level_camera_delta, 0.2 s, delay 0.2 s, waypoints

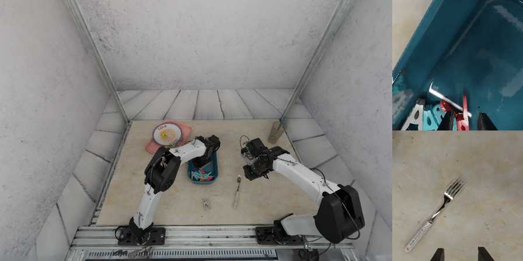R 260 759 383, -8 98 18, 94 1 35, 32. L 14 833 481, -11 98 18, 82 -1 57, 21. Camera 879, -1 74 67, 100 1 0

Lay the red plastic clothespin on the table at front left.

R500500500501500499501 L500531504499502500499
